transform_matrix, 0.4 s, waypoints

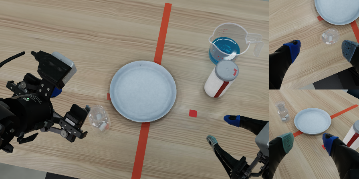R 205 -144 160, 55 78 -31, 82 -58 0, 45. L 219 143 158, 51 -27 -82, -43 -90 2, 64. Camera 57 -6 656, 38 6 -92, 15 -99 0
right matrix: 0.182 0.818 0.546 0.205 0.257 -0.576 0.776 -0.144 0.949 -0.001 -0.315 0.160; gripper: 0.045
left matrix: 0.742 -0.432 0.512 0.219 -0.342 -0.901 -0.265 0.143 0.576 0.022 -0.817 0.158; gripper: 0.064

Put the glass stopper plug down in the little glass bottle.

right matrix: 0.179 0.821 0.541 0.206 0.254 -0.570 0.781 -0.145 0.951 -0.003 -0.311 0.160; gripper: 0.046
left matrix: 0.742 -0.447 0.499 0.218 -0.372 -0.894 -0.249 0.174 0.558 -0.001 -0.830 0.183
